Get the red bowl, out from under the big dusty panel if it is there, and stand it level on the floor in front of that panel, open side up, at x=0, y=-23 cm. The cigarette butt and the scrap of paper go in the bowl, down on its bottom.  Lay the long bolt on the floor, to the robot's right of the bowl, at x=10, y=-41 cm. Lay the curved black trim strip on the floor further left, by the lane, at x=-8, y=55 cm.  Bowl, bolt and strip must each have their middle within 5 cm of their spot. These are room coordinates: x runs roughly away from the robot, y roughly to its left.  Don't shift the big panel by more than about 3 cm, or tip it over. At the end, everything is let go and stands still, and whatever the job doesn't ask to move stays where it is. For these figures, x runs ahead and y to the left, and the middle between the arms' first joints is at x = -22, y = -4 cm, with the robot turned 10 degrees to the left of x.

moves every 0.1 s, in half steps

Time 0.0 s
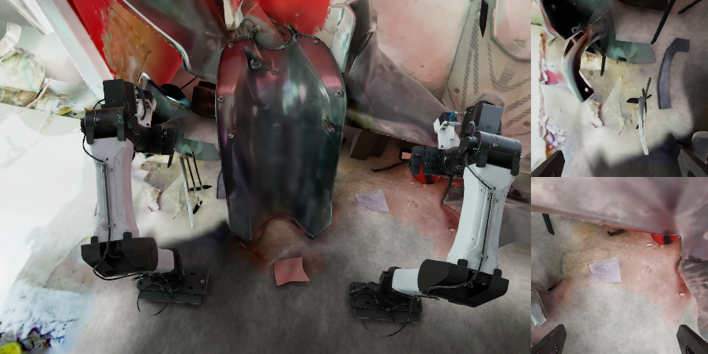C560 R606673359505589544600499490094 L427673374502588547600501494094

L515506506508514497493
L528510512513526494493
L541512517519538491488
L547504522527544488492
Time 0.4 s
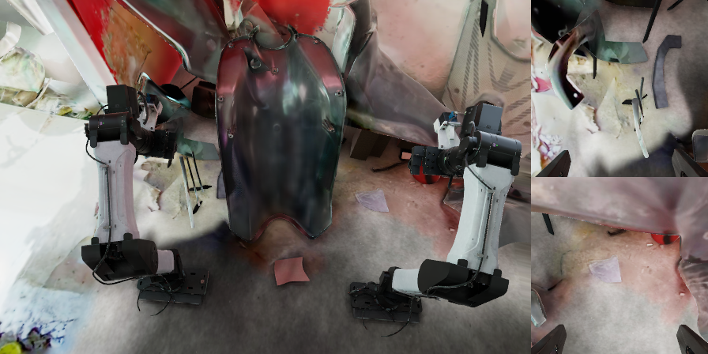C560 R606673359505589544600499490094 L430677375509587548599499484083

L552498525531548488488
L552496527533550488492
L554494529533552488488
L554494527535552487492
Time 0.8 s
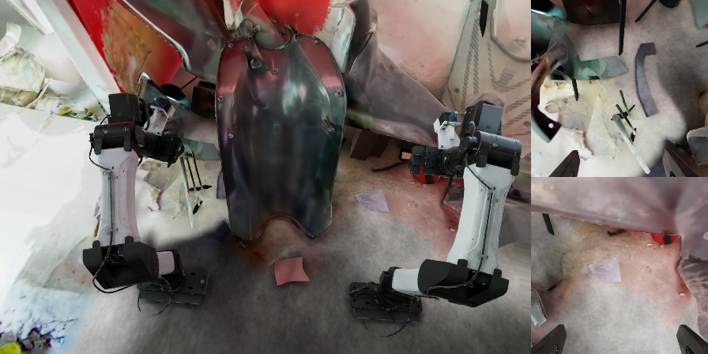C560 R606673359505589544600499490094 L437680378525581553593496463068

L552494525533550488488
L547490522531544488492
L543486519529538490495
L532482512523528491500
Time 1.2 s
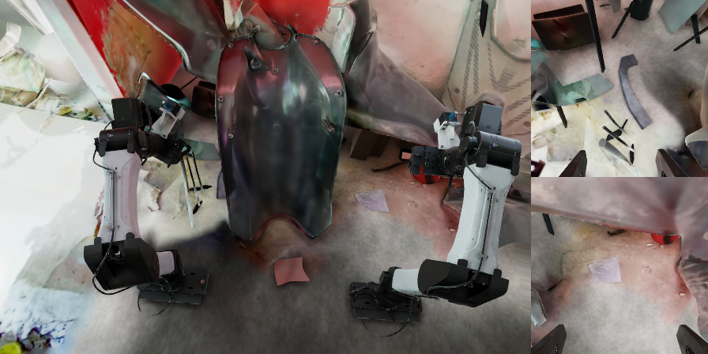C560 R606673359505589544600499490094 L443682381539574555584496446058

L527484508519524491492
L525484507517522492493
L525490507517522492500
L525496507515522492500
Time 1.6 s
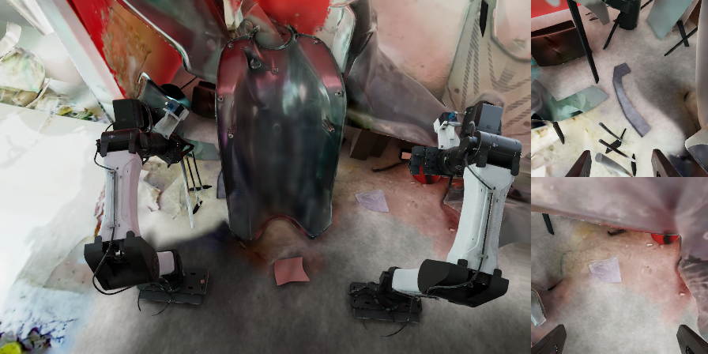C560 R606673359505589544600499490094 L445682383545569556579498438051

L525496507515524492500
L521492505513520494500
L517492504509514495500
L512494502505510495500
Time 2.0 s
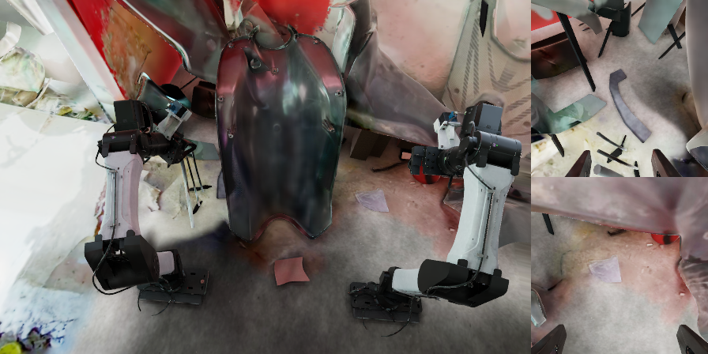C560 R606673359505589544600499490094 L447681383550566556575500433051

L510496501503506496500
L508498501501506496500
L508498499501506496500
L508498499501504496500
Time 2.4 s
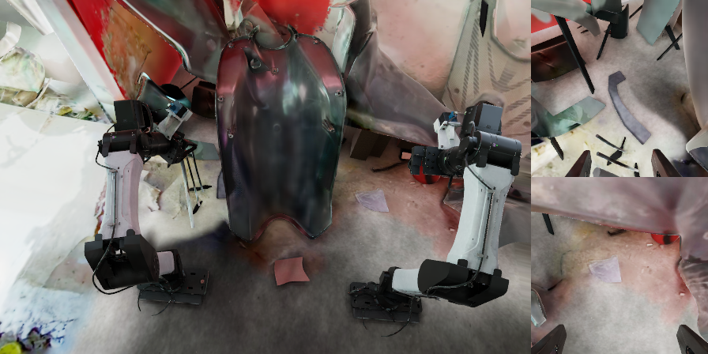C560 R606673359505589544600499490094 L448681384551565556573500432051

L506498499
hold
hold
hold
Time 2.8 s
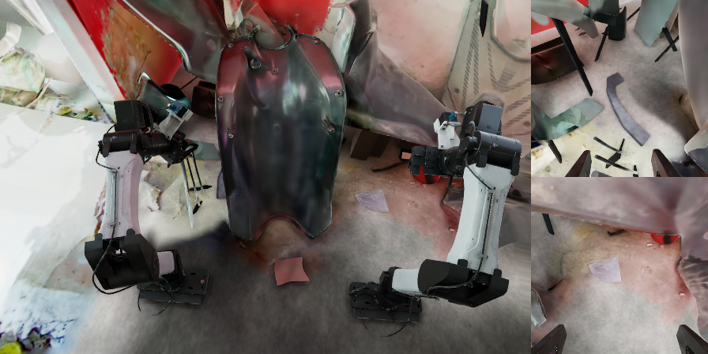C560 R606673359505589544600499490094 L448681384553564555573500431051

hold
R500522500506512497500 L507518521494500503500
R498544502512522496500 L512536543489500506500
R500550502516528496500 L514548557485500506500
R502544514523532493500 L515552567483496512500
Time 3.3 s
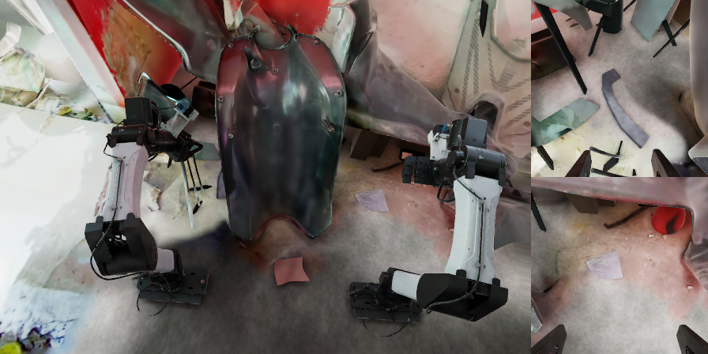C560 R604682356509590544598499482094 L451689388554569549571494430051

R507540525529538490500 L513540571488492516500
R508542527529538492500 L513528567492492517500
R508546527529540492495 L513532569492490519500
R508548529533542492495 L513540569491488521500
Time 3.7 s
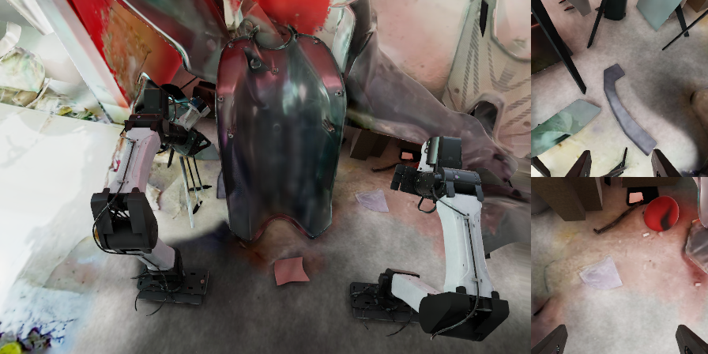C560 R603693356518586548595498468091 L455696397549576543571493430051

R506546527531540492500 L515540565491488521500
R512548529535540489485 L515546565490488519500
R516548532539542489485 L515548565492490519500
R518546530539540489493 L514544561494490517500
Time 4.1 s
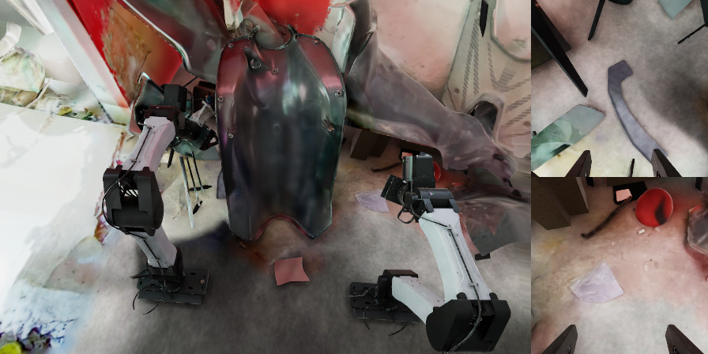C560 R602707357530581551589497454076 L459706405543582538573494431051

R521542540539540489486 L516552560494492515500
R527536549541542489486 L518556558494492513500
R527532551539540489492 L516552556494492513500
R526532559535542489486 L518560546495490511500
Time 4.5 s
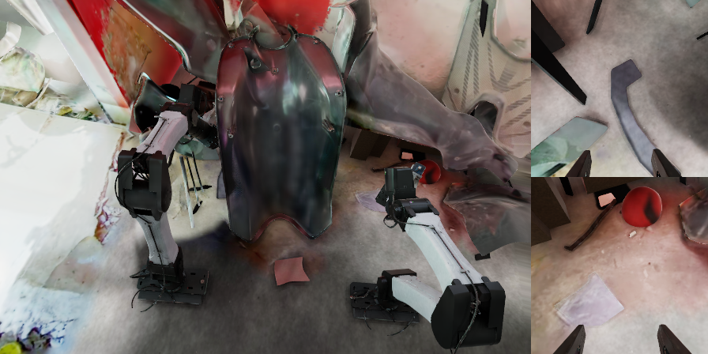C560 R604718360542573553580498440059 L463716412538586533573493432051

R523528568535542489486 L519564540499488510500
R521522568533540492493 L518560532501488510500
R519520570531542492479 L519574520503484510500
R518516574531546492479 L517588510504482512500
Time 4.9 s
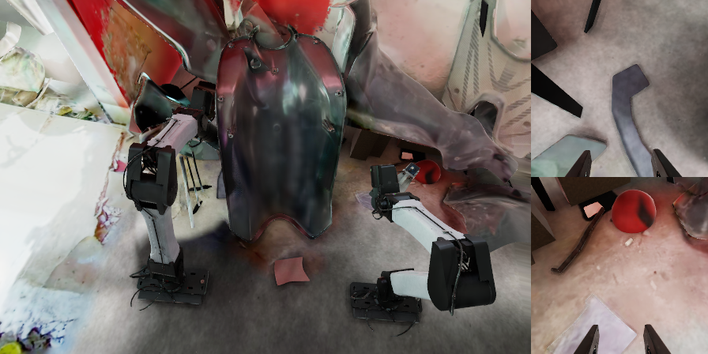C560 R606727368554568549568499427034 L467725415535587534576495435051

R514512573527542492488 L517586506504480512500
R509504586529544492500 L510556513505484509500
R510500589529546492500 L499524520507486507500
R509502580527544492500 L493506521507490505500
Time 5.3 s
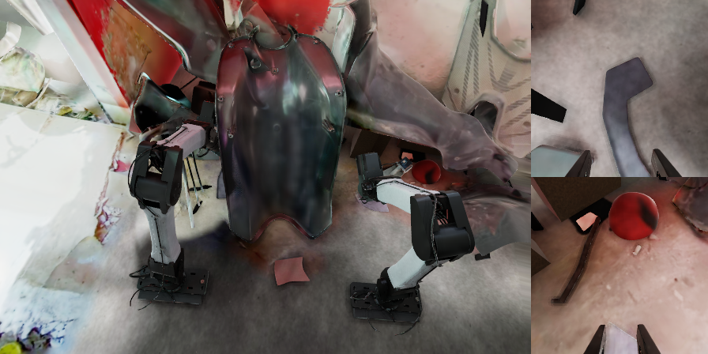C560 R606733381564564542552503415028 L470733414531588537579498438051

R508510572521544491500 L492504515505492505500
R508512557517542492500 L491508509501494504500
R507514554511540490500 L491508505499494504500
R508510529507530491500 L492508503499494504500
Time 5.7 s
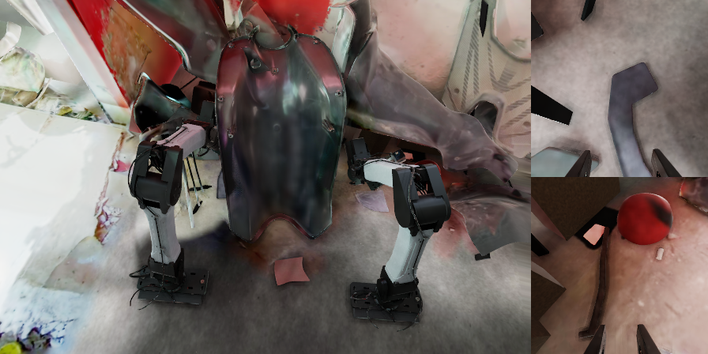C560 R606737393571561535536511407028 L469733416530587539580499440051

R509506519503526490500 L494508503
R508504513501522490500 L496506503
R506504517501520490500
R506506511499518490500
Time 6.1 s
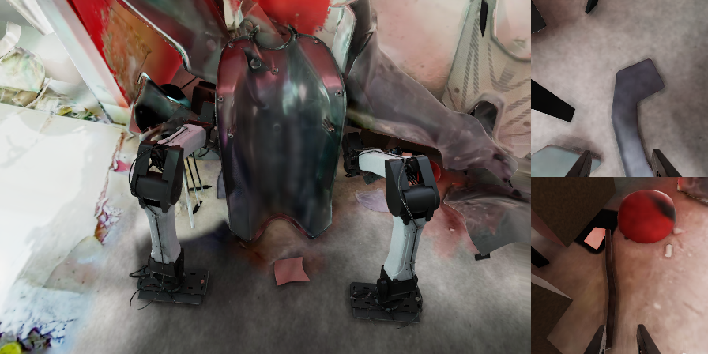C560 R606739398574560529526514404028 L468735416528588538581500441051

R505506505496516488500 L502496502
R505504505496514488500 L502496502
R504504503494512489500 L502496502
R504502503494510489500 L502496502
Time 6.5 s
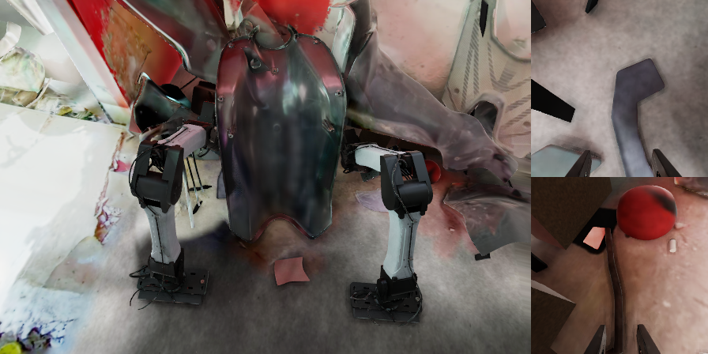C560 R606741400576560525520515403028 L468735416528588538581500442051

R504502503494510489500 L502496502
R506498499494506489500 L502496502
R505498495494504489500 L502496502
R507496491494502489500 L502496502
